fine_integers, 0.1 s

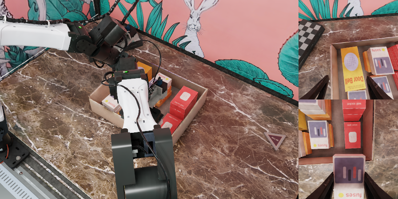R 287 -77 125, 32 -4 -95, -1 -100 4, 57. L 441 129 145, 65 -6 -76, -9 -100 -1, 75. Camera -98 -377 813, 52 39 -76, 60 -80 0
28677,-7697,12455,30616,7,4955,5673,44113,12881,14451,29171,-1415,10846,7514

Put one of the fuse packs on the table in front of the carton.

22975,-10150,12321,30835,-39,5368,4952,45081,6587,14272,30116,-440,9048,7461
